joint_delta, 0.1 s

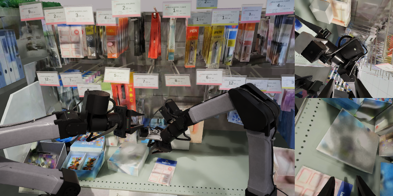R joints 47 101 65 -16 -19 -58, 265 53 104, 16 64 -75, 90 21 37, 36. L joints -57 36 36 -13 -7 -107, 181 85 285, 64 -73 -24, 34 -1 94, 35. Camera -484 -8 642, 92 9 -38, 10 -99 0

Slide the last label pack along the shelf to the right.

R517583600349561631501 L504508501499503500501
